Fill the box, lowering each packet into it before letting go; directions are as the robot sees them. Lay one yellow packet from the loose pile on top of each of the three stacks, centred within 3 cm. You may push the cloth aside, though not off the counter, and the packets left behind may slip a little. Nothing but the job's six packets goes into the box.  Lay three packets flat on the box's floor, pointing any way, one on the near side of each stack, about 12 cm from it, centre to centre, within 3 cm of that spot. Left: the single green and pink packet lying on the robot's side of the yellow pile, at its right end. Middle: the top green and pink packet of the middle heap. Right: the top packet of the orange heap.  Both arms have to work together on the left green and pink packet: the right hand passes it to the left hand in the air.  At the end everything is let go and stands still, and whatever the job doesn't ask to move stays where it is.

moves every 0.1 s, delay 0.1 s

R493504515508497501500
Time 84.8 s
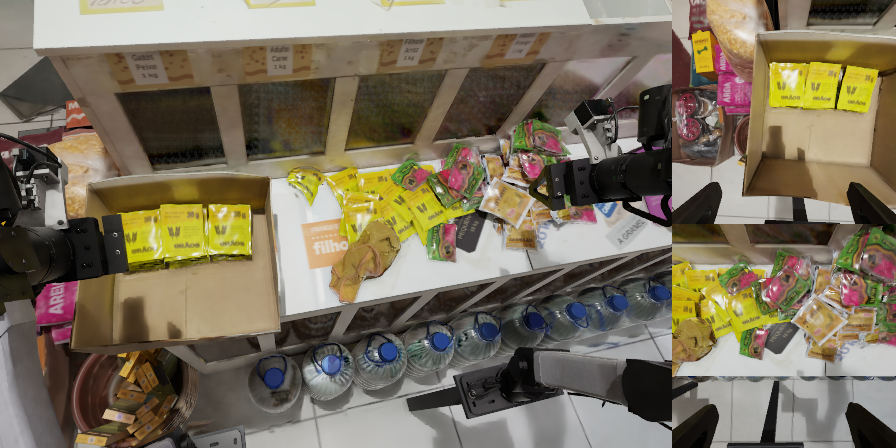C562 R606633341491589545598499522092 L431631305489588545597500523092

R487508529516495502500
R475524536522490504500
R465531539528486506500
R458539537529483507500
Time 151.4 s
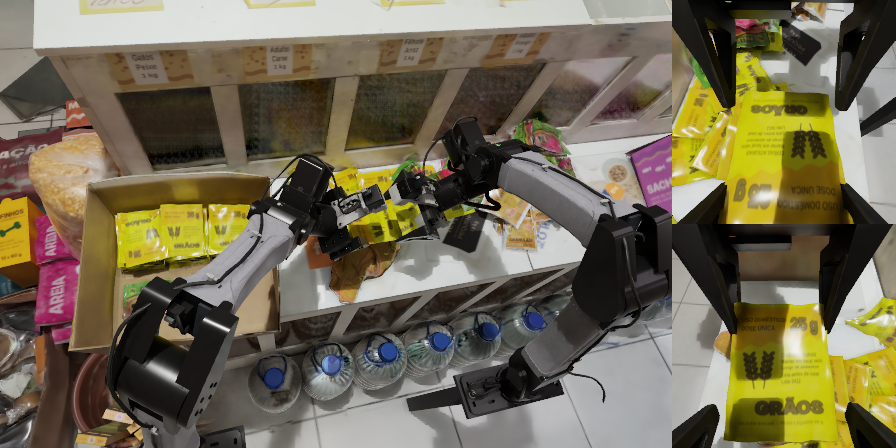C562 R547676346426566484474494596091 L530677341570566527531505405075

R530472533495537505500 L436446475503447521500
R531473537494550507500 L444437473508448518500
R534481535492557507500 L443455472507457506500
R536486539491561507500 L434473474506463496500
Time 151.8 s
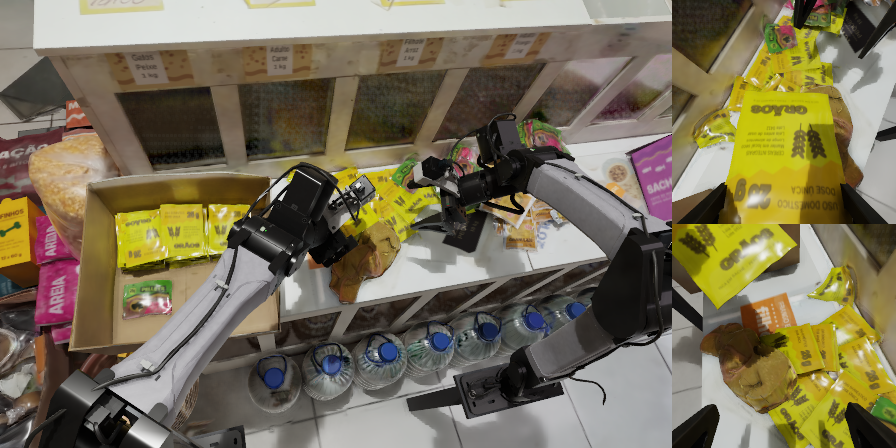C562 R557672352424564505508502600091 L517659333543572554565518426075

R539491541491563507500 L418491475505466490500
R542493540491564506500 L410496477506467488500
R545492539492565506500 L410493480510467486500
R548490539494565505500 L414489483513468484500
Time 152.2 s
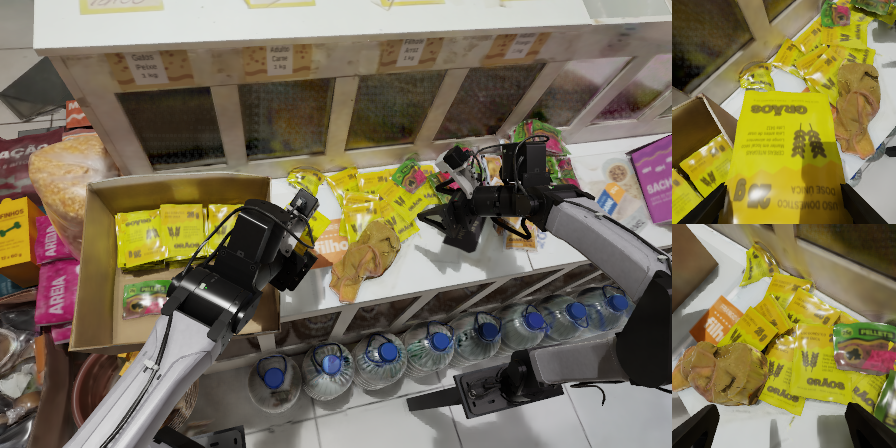C562 R568676357435567536561516578091 L493658323527570566585514450075

R550491537494565505500 L419486494518469485500
R551491534495565504500 L422485503520469486500
R549491531495564504500 L431492520522470491500
R546491528496562503500 L436498533524471495500
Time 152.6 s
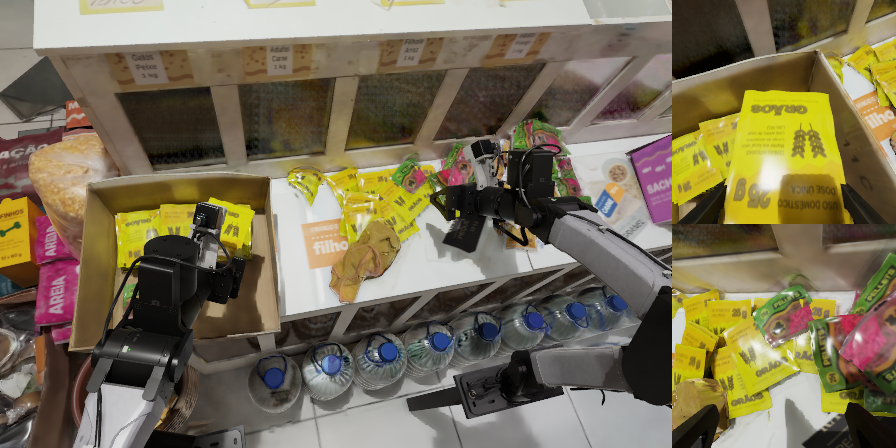C562 R581679363464574557593524528091 L465658319508559580598508484075

R539488528498555503500 L449511539521475498500
R535488528498550502500 L455519541518476499500
R529488524498541501500 L469521531514484500500
R524489519498534500500 L478517522512489500500
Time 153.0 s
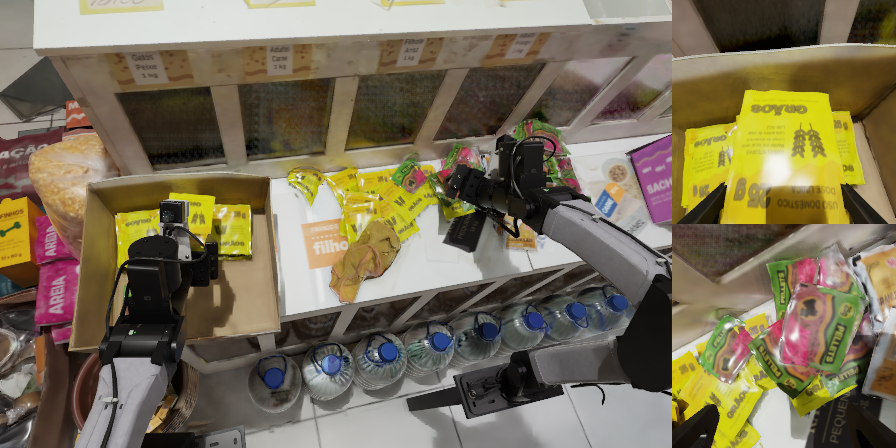C562 R590679370492578562594526479091 L451670328492554584600506506075

R519489515499526500500 L484510514511493500500
R516489513500522499500 L487510510509494500500
R513490512501517499500 L488509506508494500500
R511489511501515498500 L489508503507495500500
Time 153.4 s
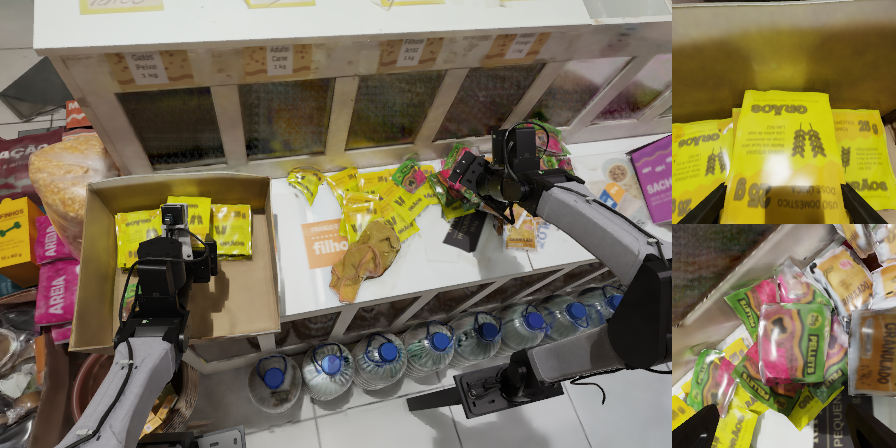C562 R594679373505581559587526457091 L449680332489553584599506509075

R509489511502511498500 L490506501506495500500
R507487511503509498500 L490505500504495500500
R506488509503507498500 L492501500504495500500
R505488508503506498500 L492497499505495500500
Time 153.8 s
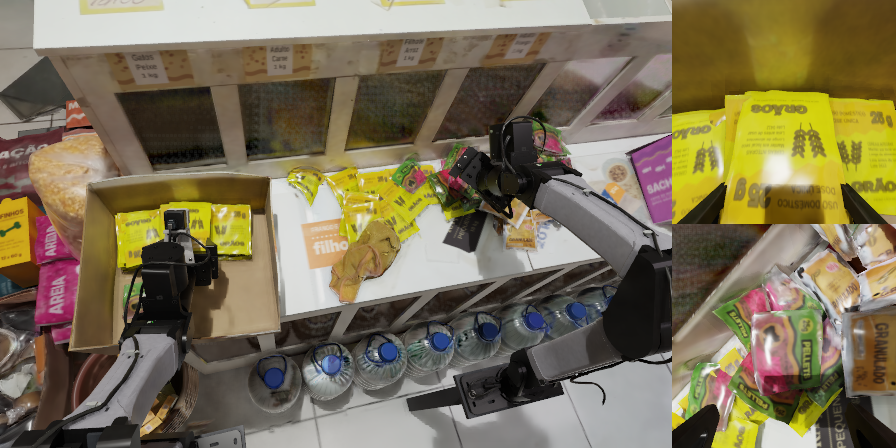C562 R595679375509582557583526451091 L448685332489553584599506510075

R505488508504505498500 L492495499505495500500
R505488508504504497500 L492495499505495500500
R505488508504504497500 L492495499504495500500
R503490507503503498500 L492495499504495500500
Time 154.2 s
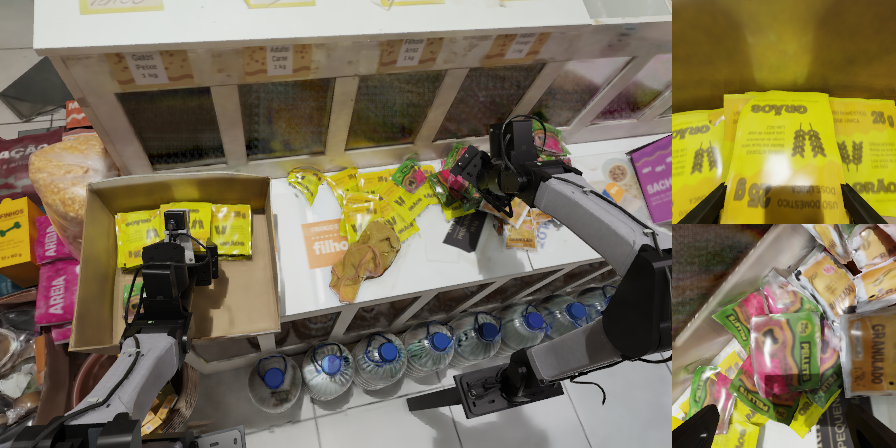C562 R595679375510581557582526449091 L448685333488553584599506510075

R502494504502502499500 L492496499504496501500
R501498501 L494496499503497501500
L496495500502498501500
L498496501
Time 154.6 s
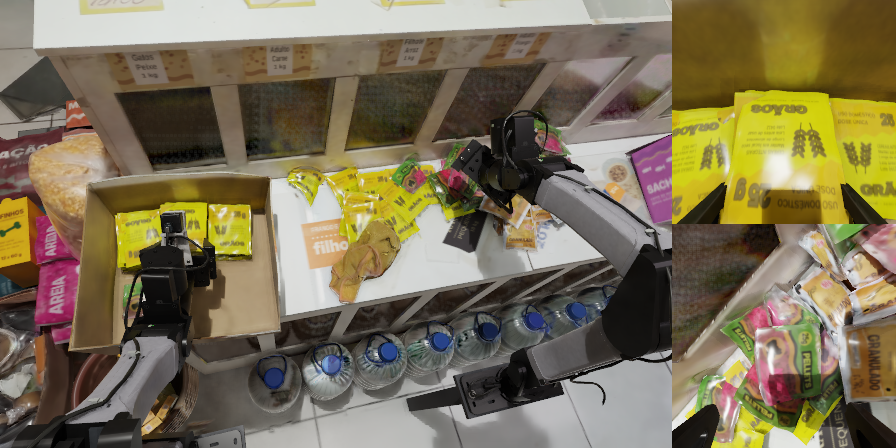C562 R596676377513580559581526448091 L446685332486551585599506513075

L499496501
L500496501
L500497501
L500497500
L500497500
L500497501
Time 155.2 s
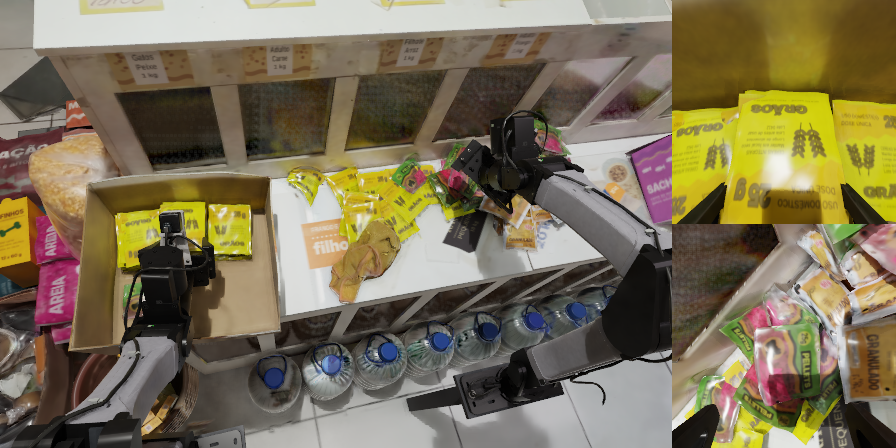C562 R596676377513580559581526447091 L446685332485550585599506514075

hold
hold
hold
R497501512509498501500 L501500500500500500514
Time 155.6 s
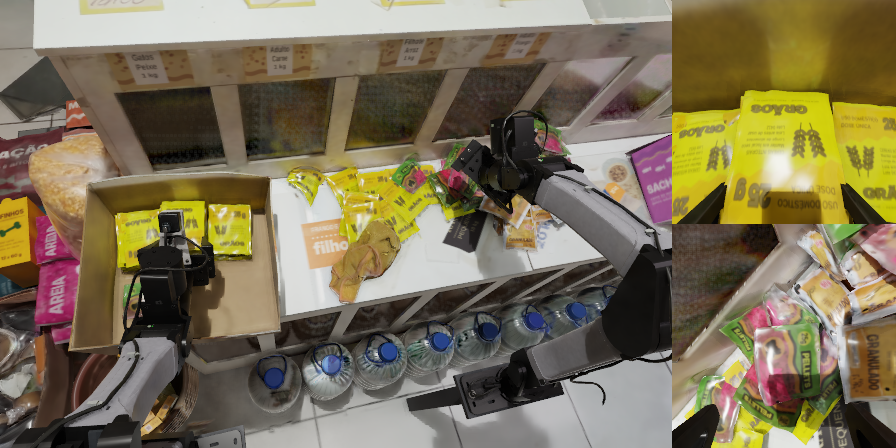C562 R596676377513580559581526447091 L446684332484550585599506514075

R494502523519496502500 L501500500500500500510
R494515522521496502500
R496522516519495502500
R497521513514496501500 L502499492495500499500
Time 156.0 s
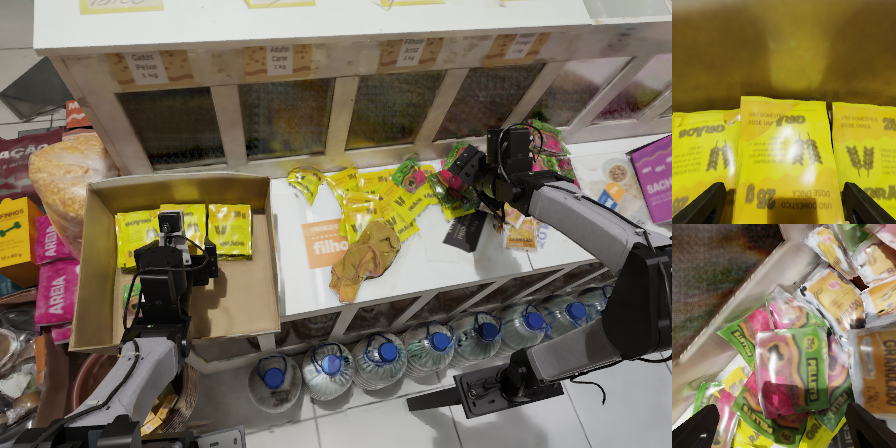C562 R596682378512575565581531451091 L446684332484550585599506514086

R498519511510496501500 L503499484489500499500
R498514511507497501500 L505490475485501497500
R499513508505497501500 L506484470482502496500
R499510507504498501500 L501479458475501493500
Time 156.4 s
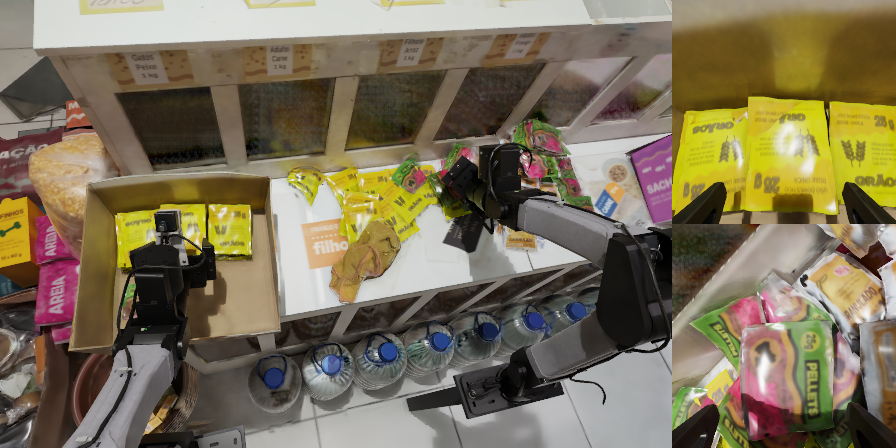C562 R596690380511572569582533453091 L446678329484553583599506514086

R500510505503498501500 L495479447468501489500
R500509504503498500500 L485480438468502489500
R500509502502498500500 L482485431471504489500
R500506501502498500500 L481490428474505490500
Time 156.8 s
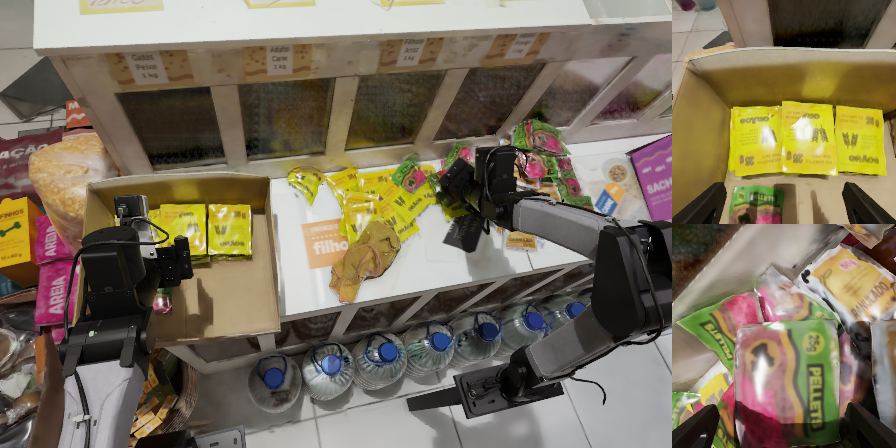C562 R595692381511571569582533454091 L438661319484564575598503519086

R501504501502498500500 L482489430477506490500
R501503501502498501495 L484487441481506491505
R501503501502498500495 L487486450485505492505
R501503501502498500493 L494492462487506492500
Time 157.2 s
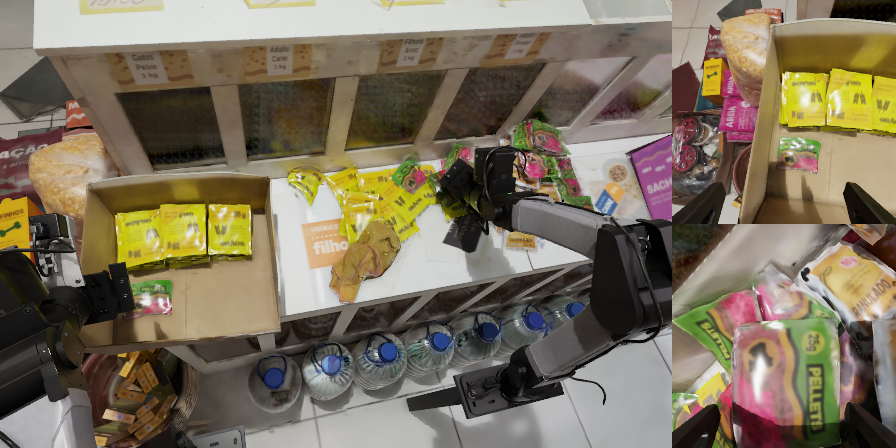C562 R595693381511571569582533453088 L424651300480574564596503526088

R501503501502498500493 L496497469489505491500
R500503501502498501493 L499500477491505491500
R499502501502498501493 L501500481492505491500
R499502500501499501493 L504501486494505492500
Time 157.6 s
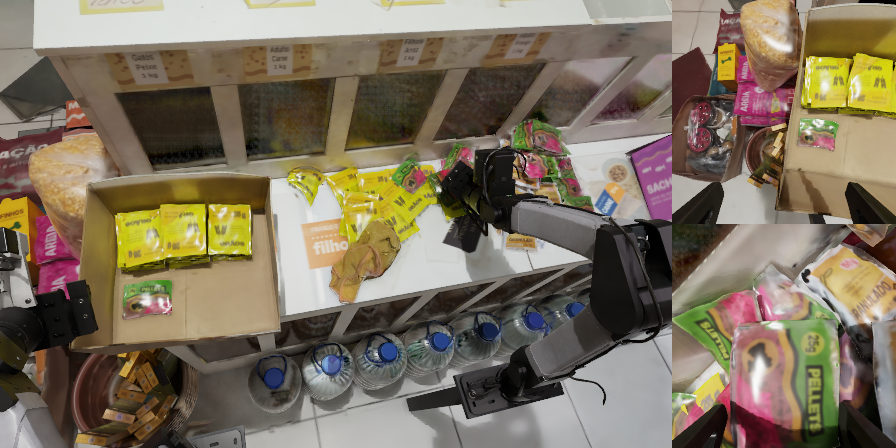C562 R596693381511570570583532455078 L417646291479579558596504529090

R499501500500499502493 L504501489495505492500
R499501500500499502493 L505502492496504492500
R499501500500499502493 L504502494497503492500
R500501500500500501493 L507504497498503493500
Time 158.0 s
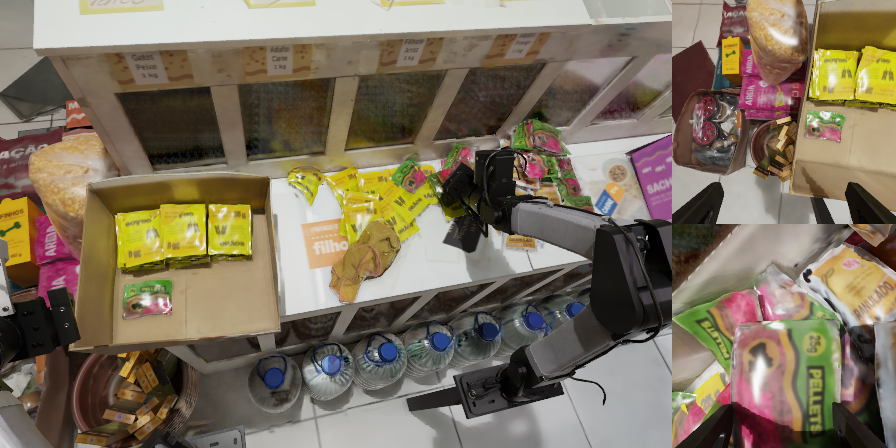C562 R595693381510570571583533456068 L414644287479581555595505529090

R500501500500500501493 L509505499498503493500
R500501500500500501493 L511505500498504493500
R500501500500500501495 L511505500499504493500
R501494497501501499506 L510505500499504493500
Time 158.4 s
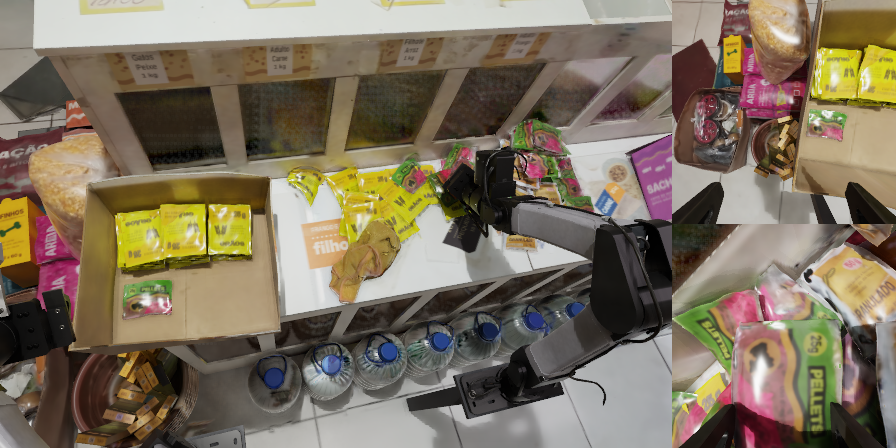C562 R595693381510570571583533456066 L413643287479581555595505530090

R502488495502503498500 L510505501499504493500
R502481494503503497500 L508505501499503494500
R502475492504503497500 L506503500499502495500
R502471493505503497500 L504502500499501497500
